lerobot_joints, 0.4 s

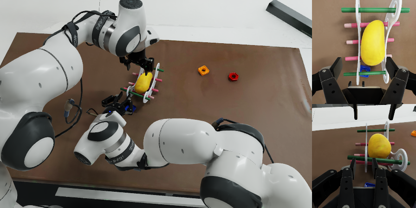R joints 51 42 17 -90 -90 102 128, 508 151 96, 92 -25 -31, -26 -97 0, 34. L joints -29 23 -2 -90 2 113 -13, 603 103 148, 2 1 -100, -27 -96 -1, 79. Camera 14 -5 929, 48 2 -87, 6 -100 1
{"right_j1.pos": 51.4, "right_j2.pos": 41.6, "right_j3.pos": 16.7, "right_j4.pos": -89.7, "right_j5.pos": -89.7, "right_j6.pos": 101.8, "right_j7.pos": 127.9, "right_grip.pos": 39, "left_j1.pos": -28.9, "left_j2.pos": 23.0, "left_j3.pos": -2.2, "left_j4.pos": -89.7, "left_j5.pos": 1.7, "left_j6.pos": 113.3, "left_j7.pos": -13.4, "left_grip.pos": 90}

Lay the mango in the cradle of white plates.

{"right_j1.pos": 53.5, "right_j2.pos": 38.0, "right_j3.pos": 18.3, "right_j4.pos": -91.6, "right_j5.pos": -86.9, "right_j6.pos": 98.2, "right_j7.pos": 126.7, "right_grip.pos": 40, "left_j1.pos": -25.1, "left_j2.pos": 22.0, "left_j3.pos": -1.3, "left_j4.pos": -86.3, "left_j5.pos": 0.2, "left_j6.pos": 107.9, "left_j7.pos": -7.1, "left_grip.pos": 90}
